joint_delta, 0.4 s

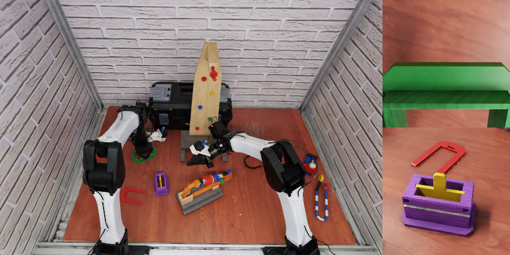R joints 30 129 91 -31 -68 -69, 330 64 93, -34 88 -34, 93 37 3, 0. L joints -6 118 100 -73 0 54, 387 268 85, -4 1 -100, -86 -51 3, 48. Camera -116 65 887, 63 -1 -78, 1 -100 1

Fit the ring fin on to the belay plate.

L449402421493498203494
